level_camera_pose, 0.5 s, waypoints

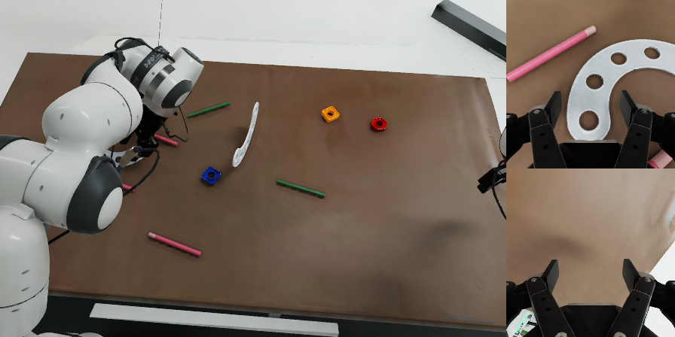R 585 770 388, 0 100 0, 93 0 37, 76. L -353 901 556, -60 69 -39, -54 1 84, 67. Camera 929, 1 87 48, 100 -1 0
R646693347500600500593500537076 L412725389440569461446501584067

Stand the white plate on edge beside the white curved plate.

R646693347500600500593500537077 L413729389441571462446500584067
